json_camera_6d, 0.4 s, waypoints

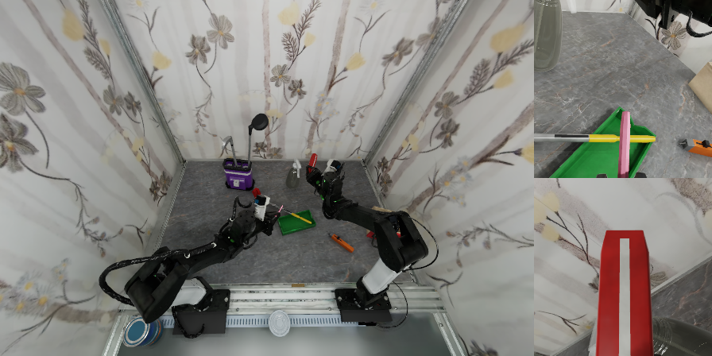R 200 -40 904, -24 -64 73, 68 43 60, 27. L 37 149 806, 74 -29 61, 67 26 -70, 14. Camera 897, 1 -63 -78
{"right": {"position": [0.200, -0.040, 0.904], "rotation": [0.695, -0.639, -0.328, 0.676, 0.427, 0.600], "gripper": 0.027}, "left": {"position": [0.037, 0.149, 0.806], "rotation": [-0.045, -0.922, -0.383, 0.669, 0.257, -0.697], "gripper": 0.014}}

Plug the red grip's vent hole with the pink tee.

{"right": {"position": [0.160, -0.039, 0.823], "rotation": [0.778, -0.570, -0.264, 0.499, 0.304, 0.812], "gripper": 0.000}, "left": {"position": [0.053, 0.126, 0.756], "rotation": [-0.327, -0.874, -0.361, 0.564, 0.126, -0.816], "gripper": 0.000}}
